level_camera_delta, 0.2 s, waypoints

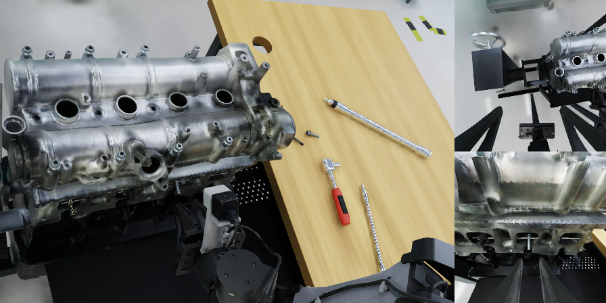R 202 652 322, -35 28 89, 93 -2 37, 28. L -124 433 247, -9 90 43, 97 -2 24, 92. Camera 740, 32 78 53, 93 -38 0

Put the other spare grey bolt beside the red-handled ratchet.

R492496511501497500501 L500500500500500500500
